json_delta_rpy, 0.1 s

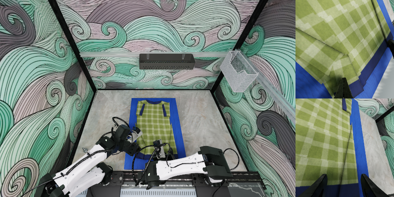R 116 -47 157, 80 -29 -53, 3 -86 51, 55. L 136 110 125, 11 -65 -76, -56 -67 49, 0. Camera -135 57 899, 65 0 -76, 0 -100 0

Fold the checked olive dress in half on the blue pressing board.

{"right": {"position": {"x": -0.5, "y": -0.2, "z": 5.9}, "rotation": {"roll": 3.5, "pitch": -1.8, "yaw": -0.1}}, "left": {"position": {"x": 0.6, "y": 0.4, "z": 10.9}, "rotation": {"roll": -0.1, "pitch": -0.1, "yaw": 0.0}}}
